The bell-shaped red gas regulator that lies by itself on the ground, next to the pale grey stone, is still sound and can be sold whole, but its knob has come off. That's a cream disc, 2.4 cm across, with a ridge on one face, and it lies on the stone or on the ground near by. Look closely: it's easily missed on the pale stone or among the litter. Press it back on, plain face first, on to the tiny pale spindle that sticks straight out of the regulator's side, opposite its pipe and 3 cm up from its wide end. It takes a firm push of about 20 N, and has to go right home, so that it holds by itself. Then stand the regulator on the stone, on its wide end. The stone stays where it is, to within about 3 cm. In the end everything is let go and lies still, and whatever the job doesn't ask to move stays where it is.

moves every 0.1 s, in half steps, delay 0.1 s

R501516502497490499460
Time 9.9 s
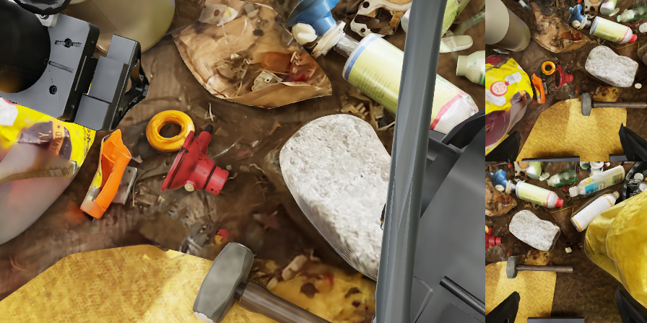C561 R533606299521586547591501458092 L460607333522587543590498457092

R502532505497480497460
R501550511494464496474
R499558512494454496491
R498560514494446496500
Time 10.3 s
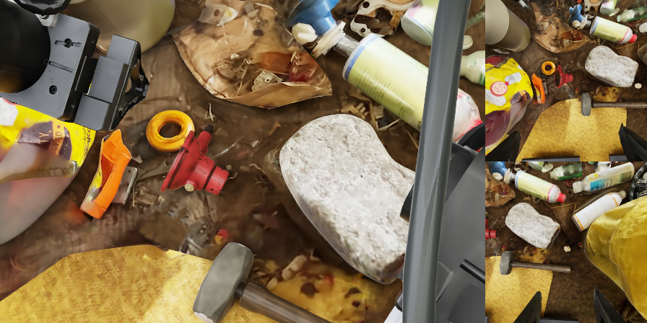C561 R534613300517588545594499467046 L460607333522587543590498457092

R495562518494442496500
R497566521495440498500
R497568521495440498500
R497568521495440498500
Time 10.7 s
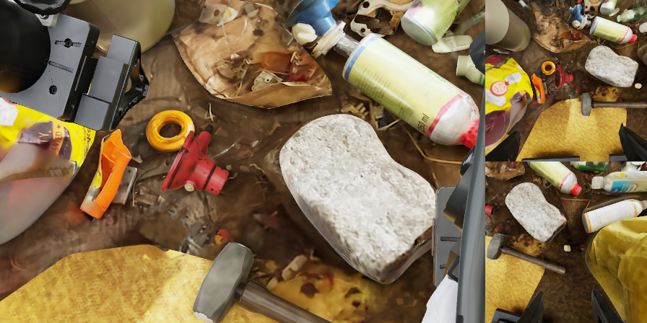C561 R535624302507590543600496493044 L460607333522587543590498457092

R495566522495440498500
R497568521495440498500
R497568521495440498500
R496568520495440498500
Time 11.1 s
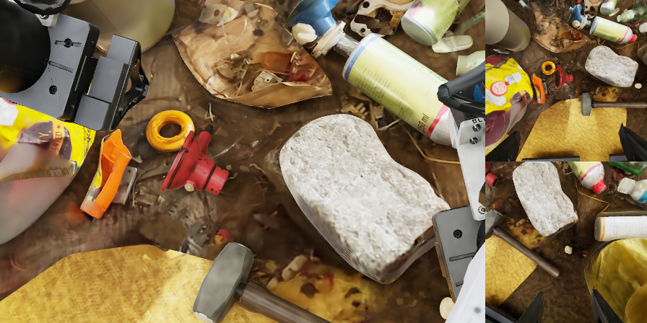C561 R535636305496592538597495522044 L460607333522587543590498457092

R496568520497442497500
R496568520497440497500
R495570518495440498500
R497570517496440500500
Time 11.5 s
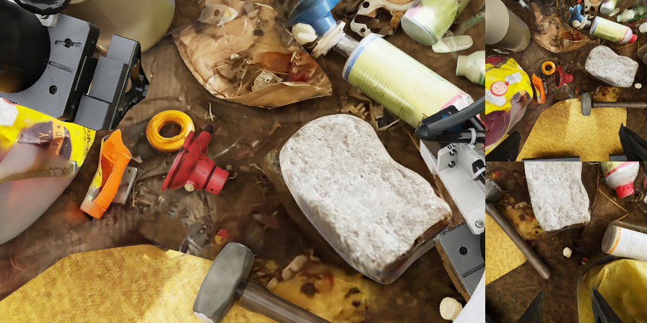C561 R536647307488594531588495548044 L460607333522587543590498457092

R494572516496440500500
R493572514495440498500
R495574513495440498500
R498574510492440497500
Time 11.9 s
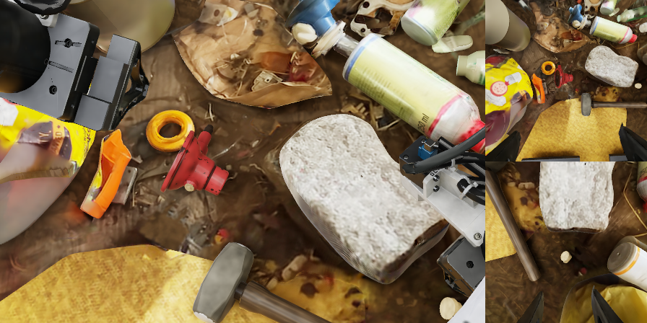C561 R537659309481596523571497570044 L460607333522587543590498457092

R502578504491440495500
R505576502491440495500
R506570499493444494500
R504552500494456496500
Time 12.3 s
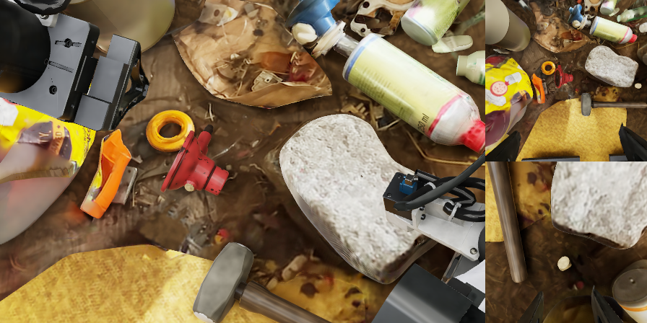C561 R538671310477597512549501587044 L460607333522587543590498457092

R504542500497466497500
R504536500498474496500
R505536502498478496500
R501534497496482500500
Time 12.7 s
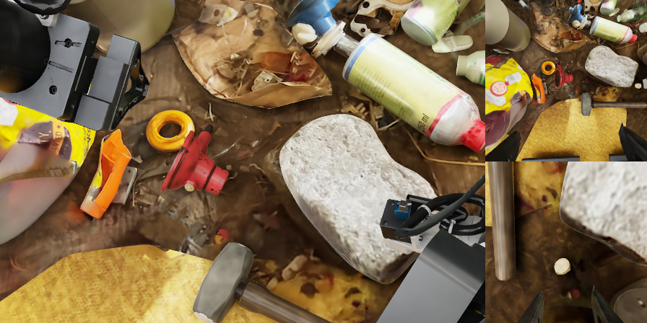C561 R539678310477597507535501594044 L460607333522587543590498457092

R498532495495484502500
R497526497496488502500
R497524499498490501500
R495524498498494501500
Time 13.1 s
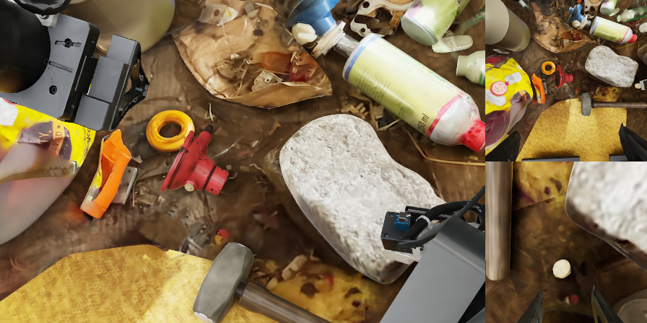C561 R540681310477597505529502596044 L460607333522587543590498457092

R494528496
R491524495
R492518497
R492512497
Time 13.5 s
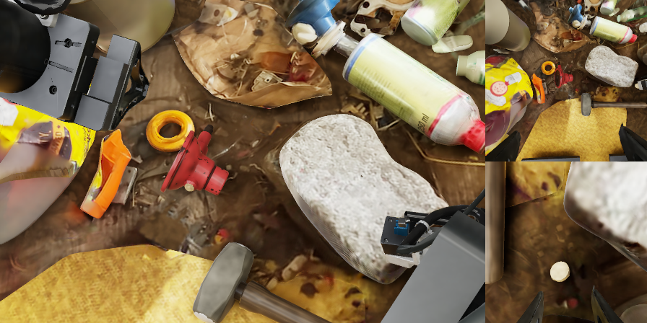C561 R540684310478597505528502596044 L460607333522587543590498457092

R492510497
R492510497
R493512499
R495510498
R497506497
hold
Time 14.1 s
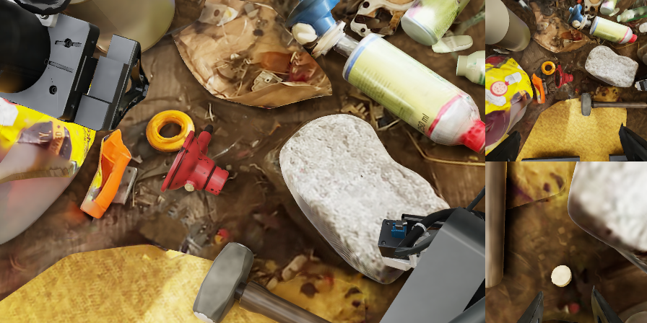C561 R540685309477597504527503596044 L460607333522587543590498457092

hold
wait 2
R498508496
R498516490501500502500
R497522488
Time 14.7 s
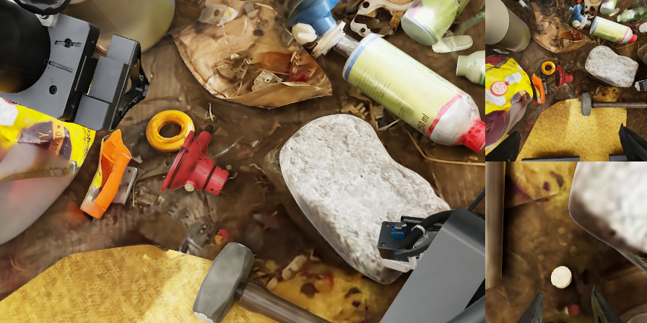C561 R540686309477597504526502596044 L460607333522587543590498457092

R500522491
R501522493
R500514496
R501512497
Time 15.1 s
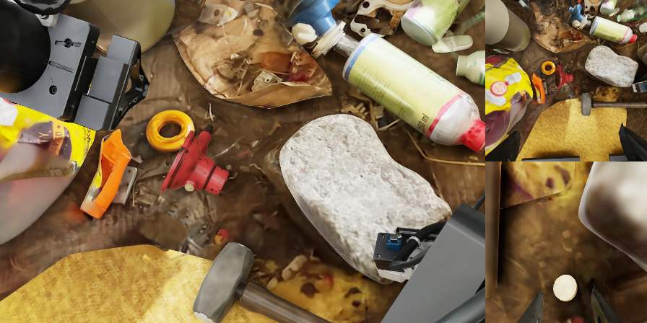C561 R539690308477597503525503597044 L460607333522587543590498457092

R502512499
R501514497
R501514497
R501512497
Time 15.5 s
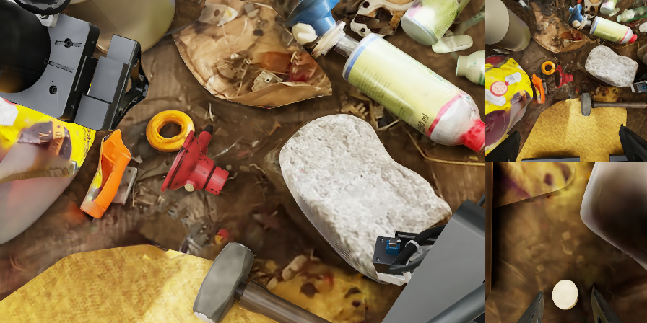C561 R539692308477597503525503597044 L460607333522587543590498457092

R503508497
R503504497
hold
hold
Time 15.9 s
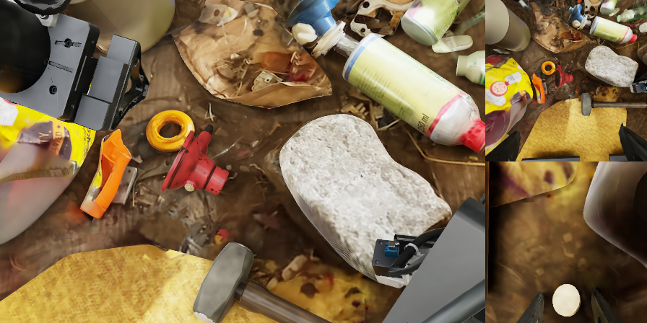C561 R539693308477597503525503597044 L460607333522587543590498457092

hold
R502500499502502504460
R502500499502502504460
R502500499501502502478
R502500499501502502478
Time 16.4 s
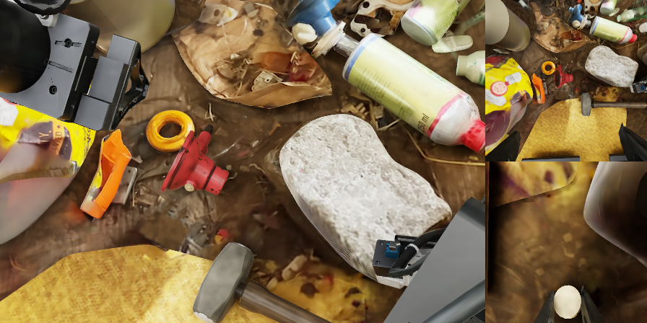C561 R539693308476597504525503597023 L460607333522587543590498457092

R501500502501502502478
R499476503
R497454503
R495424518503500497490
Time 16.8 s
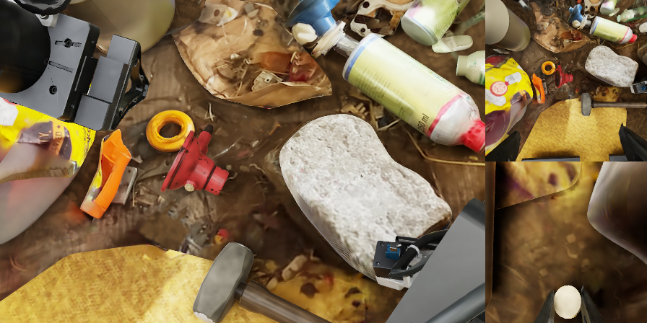C561 R537693306474596502526505597023 L460607333522587543590498457092

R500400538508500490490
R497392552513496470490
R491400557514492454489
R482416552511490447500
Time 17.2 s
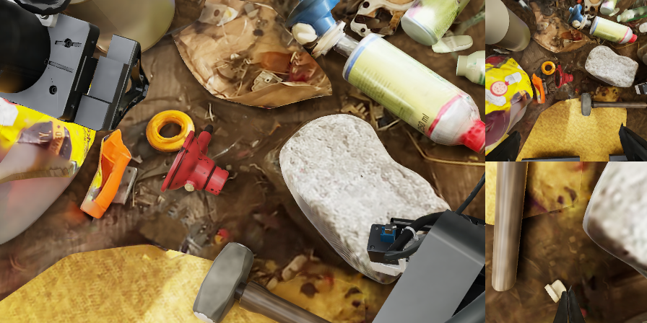C561 R536682309477597501524504597000 L460607333522587543590498457092

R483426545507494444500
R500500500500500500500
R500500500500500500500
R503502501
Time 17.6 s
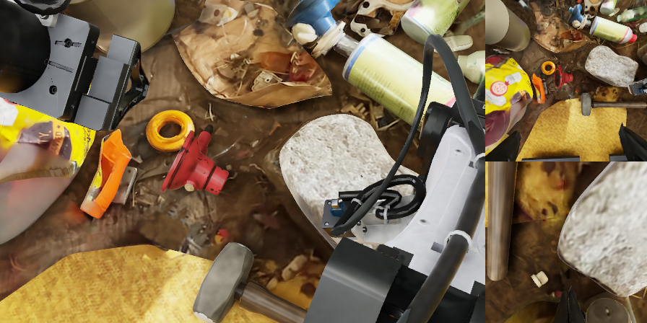C561 R533676314492600504518498598000 L460607333522587543590498457092

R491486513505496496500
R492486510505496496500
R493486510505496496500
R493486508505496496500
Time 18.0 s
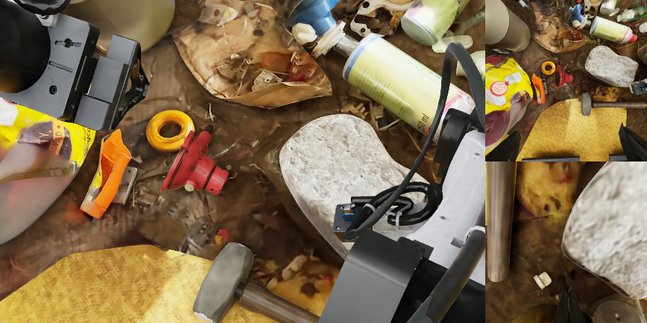C561 R533677314491600503519499598000 L460607333522587543590498457092

R495486504504506498540
R501486497504518498540
R507488490504532500525
R511488486506544499500
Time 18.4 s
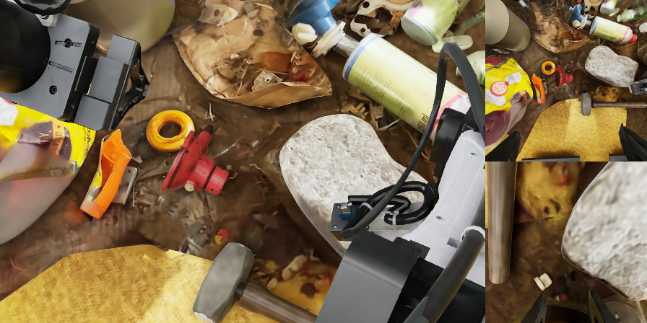C561 R532677314491600503521499598040 L460607333522587543590498457092

R515490484505552502500
R518490481506558504500
R516494482506558504500
R513494481507558506500
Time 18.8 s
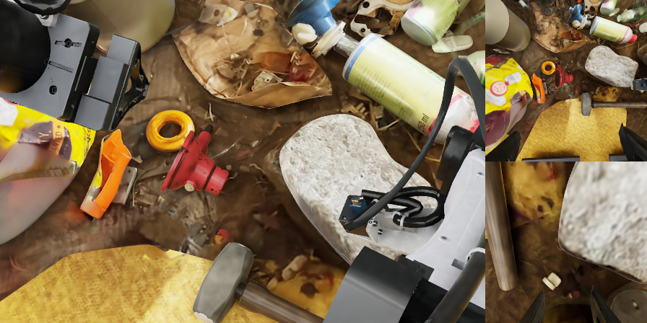C561 R534677311492600506542498591042 L460607333522587543590498457092

R514494483507558506500
R514494483507558506500
R513496485507558506500
R511496486507558506500
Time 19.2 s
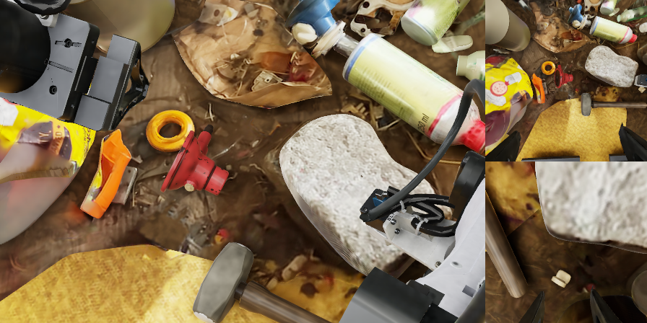C561 R536679308492599509564498577042 L460607333522587543590498457092

R512498488507560506500
R510498489507560506500
R508498490505560506500
R508498490505560506500
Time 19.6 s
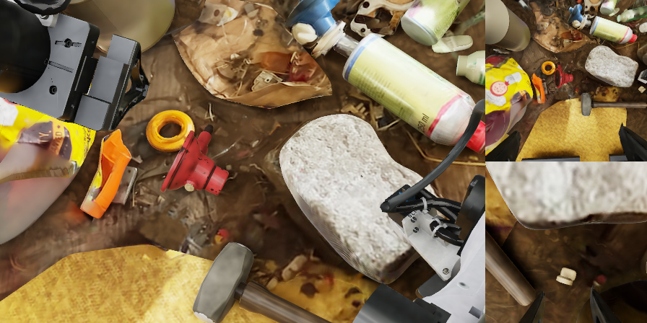C561 R537680305494599512582498557042 L460607333522587543590498457092

R508500494507556506500
R507502497507552506500
R505504498506538504500
R504506500506526504500
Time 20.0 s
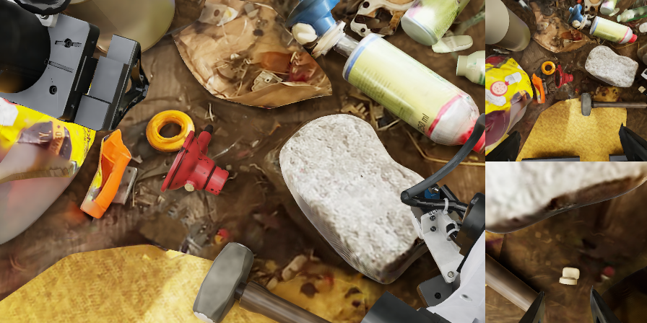C561 R538682304496599515593499536042 L460607333522587543590498457092

R504504500505516502500
R503500501503510503500
R502498499503508503500
R503498501503508503500
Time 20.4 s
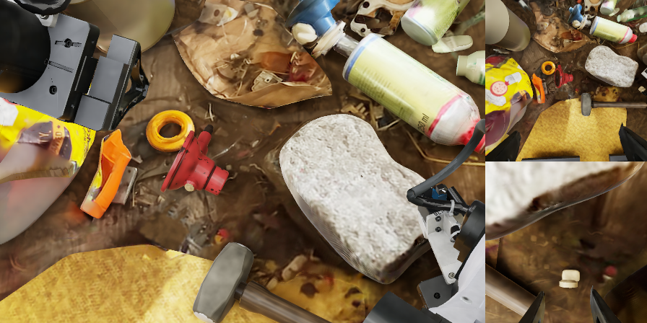C561 R538683304496599516595499530042 L460607333522587543590498457092

R503498501503506501500
R504498498503506501500
R504498498503506501500
R502496499503506501500
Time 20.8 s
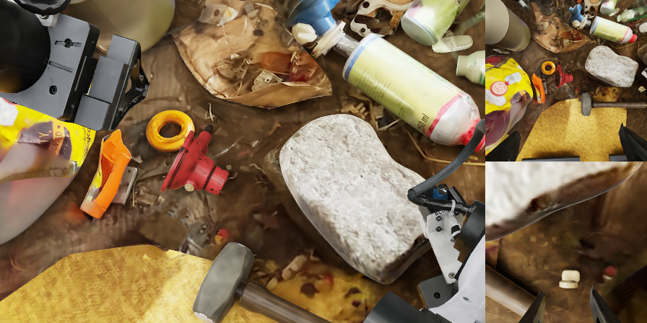C561 R538684304496599516596499529042 L460607333522587543590498457092

R501496502
R501496502
R501496502
R501494502
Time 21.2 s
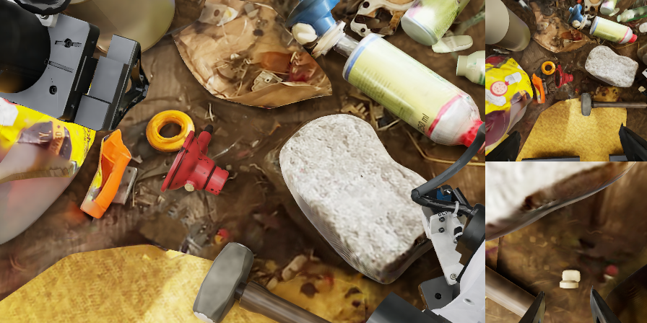C561 R538684304496599517596500527042 L460607333522587543590498457092

R501496502
hold
hold
hold
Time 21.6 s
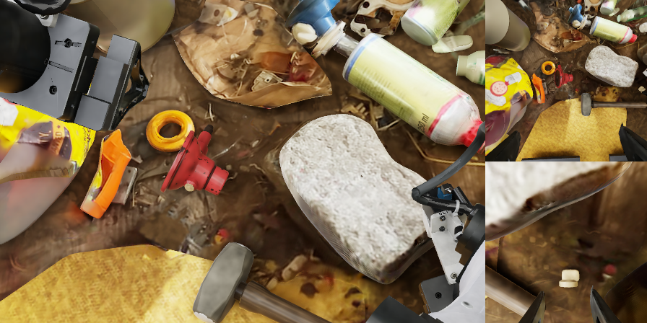C561 R539683304496598517596499527042 L460607333522587543590498457092

R506512493496502502500
R510526489493504503500
R509536487491504504500
R504546489491502504500
R501544488491500504500
R499540487491500504500
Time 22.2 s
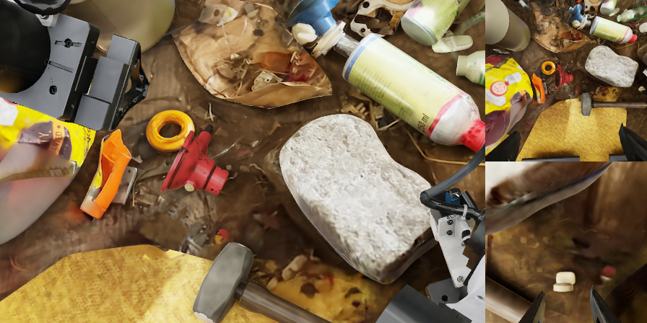C561 R540686304496598517597499525042 L460607333522587543590498457092

R499534487490500502500
R497532488492500501500
R497534488492500501500
R497532488490500502500
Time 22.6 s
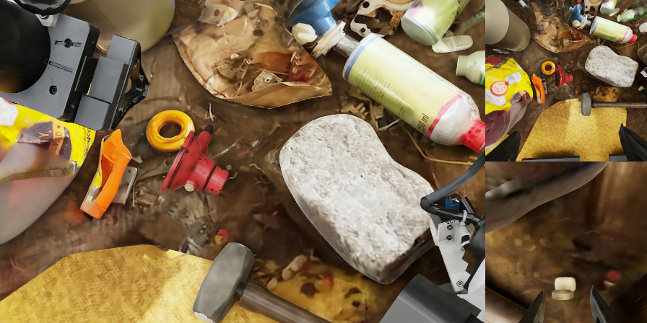C561 R541689304496598517597499525042 L460607333522587543590498457092

R497532488491500504500
R497532488492500501500
R498528490492500501500
R496524486490500502500
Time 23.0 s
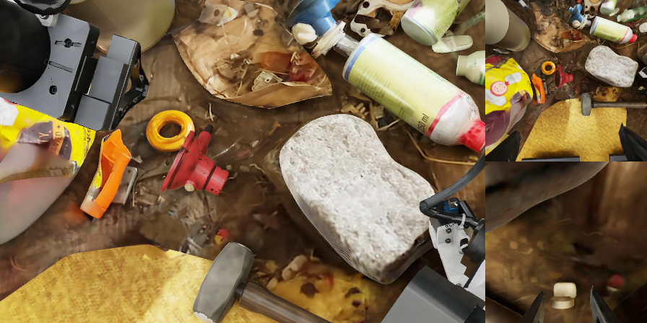C561 R541691304496598517597500525042 L460607333522587543590498457092

R497520488492500501500
R498520490492500501500
R498520490492500501500
R498518490492500501500
R500514491494500501500
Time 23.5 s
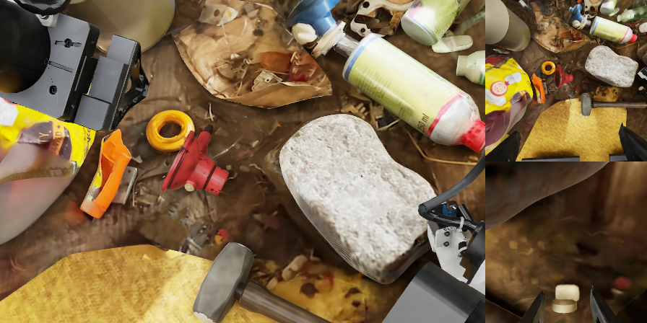C561 R540692303495599515597501525042 L460607333522587543590498457092

R502508495
R500506496
R500506496
R500506496
R500506496
R500506496
R501506497
hold
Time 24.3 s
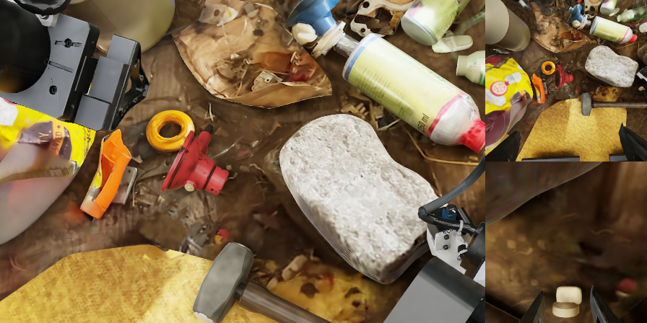C561 R540693302494599514597502525042 L460607333522587543590498457092

hold
hold
R500500500500500500495
R500500500500500500495
R500500500500500500492
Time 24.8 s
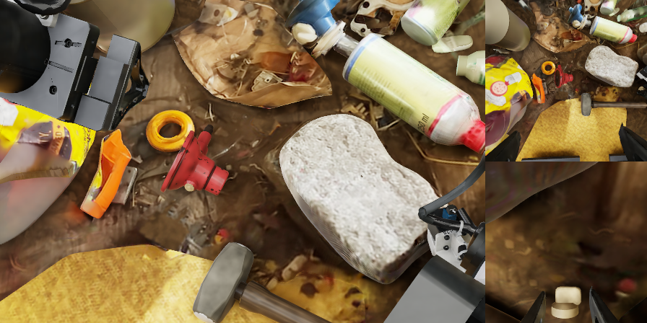C561 R540694302495599514597501525039 L460607333522587543590498457092

R497500499501500502492
R496500500501500502492
R496500500501500502492
R496500500501500502492
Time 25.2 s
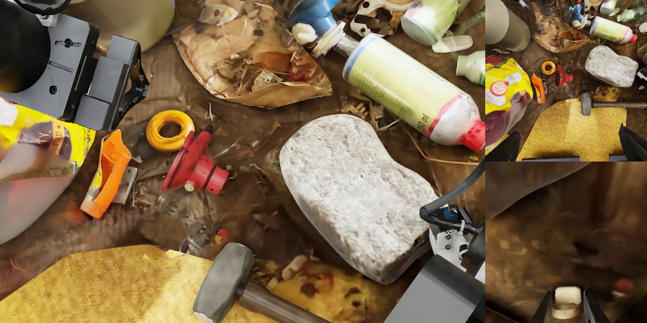C561 R541694303496599514597500524028 L460607333522587543590498457092

R495500498499500503492
R495500498499500503492
R496500500501500502495
R496500500501500502506
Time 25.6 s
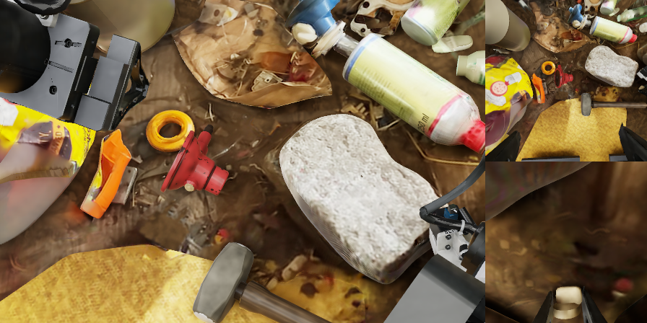C561 R541694303496599514597500524025 L460607333522587543590498457092

R496500500
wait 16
R496480502
R495460502
R493432514505502498500
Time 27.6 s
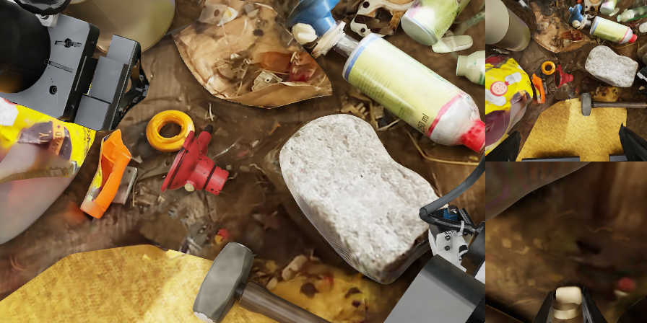C561 R540694301494599512597503524025 L460607333522587543590498457092

R504406538515504489500
R510396561532514479500
R512398574545522473500
R503410569547528474500
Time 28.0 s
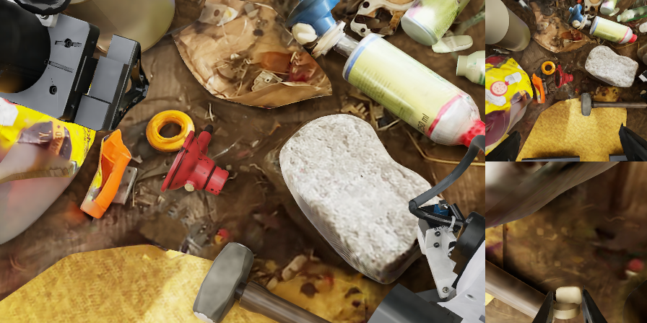C561 R536685302495599514598502520025 L460607333522587543590498457092

R486424557544532480500
R481434555542534481500
R482434557542536481500
R484436556542538481500
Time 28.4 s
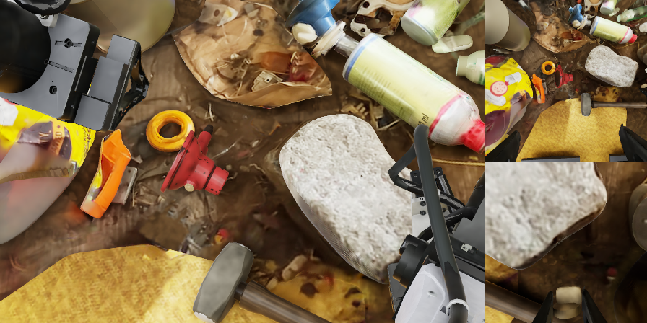C561 R532678310507593535599490506025 L460607333522587543590498457092

R487438554541540479500
R487444554541542479500
R489446553543544478500
R491448552543546478500
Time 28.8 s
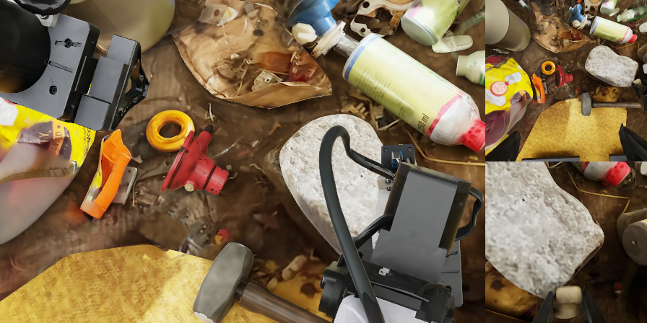C561 R525673319519584552598484490025 L460607333522587543590498457092

R494448549543548478500
R496450550545550477500
R498454549545550477500
R499466542541550479500
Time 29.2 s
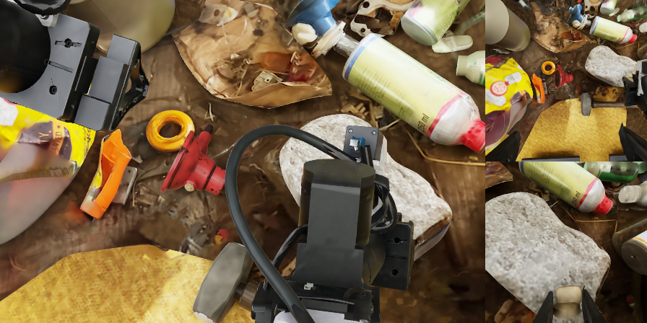C561 R518670328534569564594480471025 L460607333522587543590498457092

R500468539541550479500
R501468537543552478500
R502468534545552477500
R503470531547552477500
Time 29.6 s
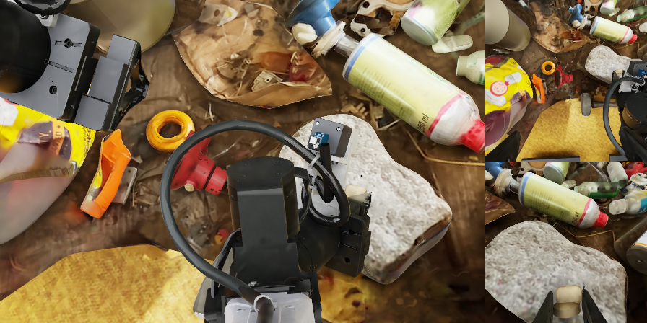C561 R513672335550554567586480452025 L460607333522587543590498457092

R505466531549550478500
R511458524538540483500
R511462524536538483500
R506466528539536484500
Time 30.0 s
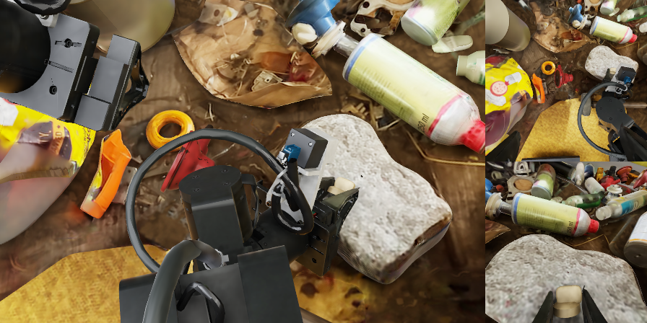C561 R511673338566537565574483435025 L460607333522587543590498457092

R501470526533532485500
R503474521529530487500
R501480522530526489500
R499486522530526489500
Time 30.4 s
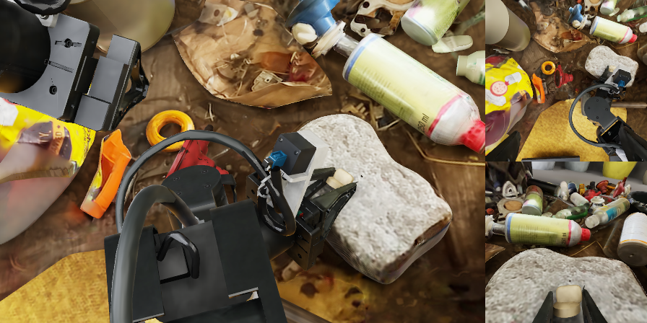C561 R511672340576522561564489424025 L460607333522587543590498457092

R501488517522520490500
R498494521515514493500
R496502524510510493500
R496502524506506495500
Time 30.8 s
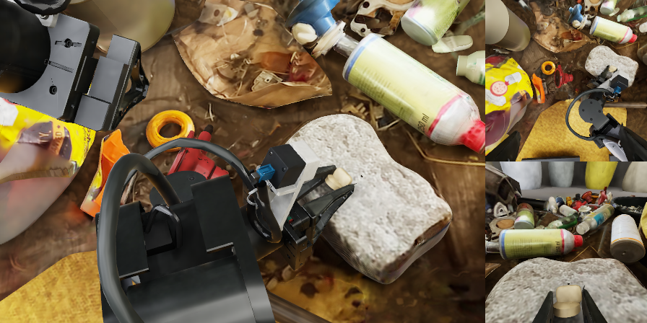C561 R511671340584511554554498416025 L460607333522587543590498457092

R496502526
R495504528
R495504528
R495504528
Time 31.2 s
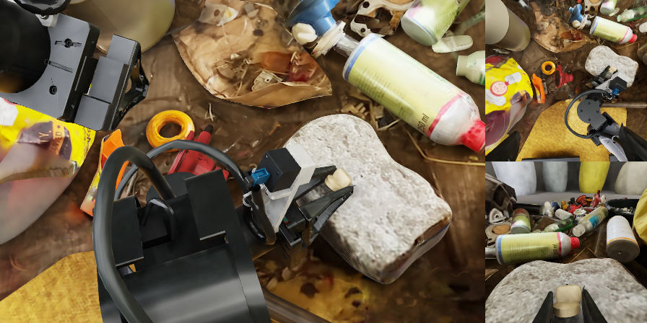C561 R511671339586508551551499414025 L460607333522587543590498457092

R495504528
R495504528
R495504528
R495504528
R495504528
R495504528
R495504528
R495504528
R495504528
R498502514498496501500
R500502500500500500500
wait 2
R500502500497500499521
R500502500497500499521
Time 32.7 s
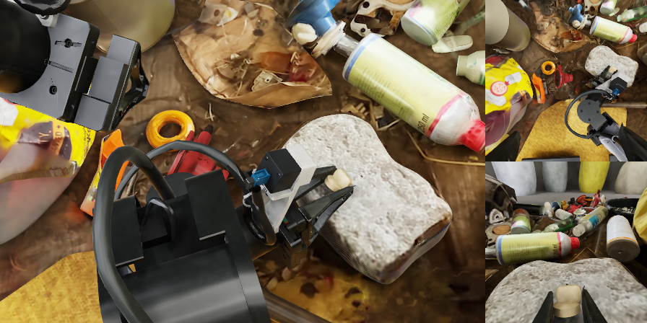C561 R511671339586508550550500414030 L460607333522587543590498457092

R497502508498496501512
R491502519499492503500
R491502519499492503500
R491500519499492503500
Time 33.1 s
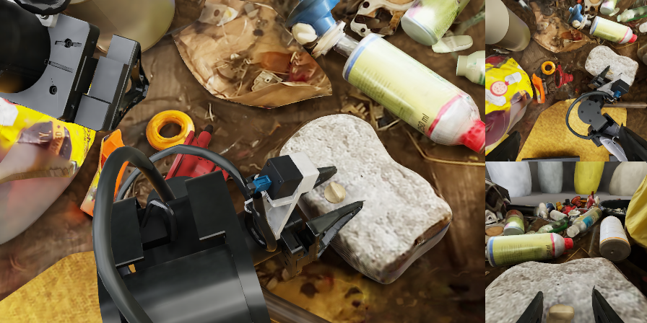C561 R512671337588507548548499412045 L460607333522587543590498457092

R491488519494490507500 L500506509501510502500
R491474519491490513500 L498514519501518502500
R491470519487488525500 L498526525503534503500
R491464519493492538500 L501536526502546505500
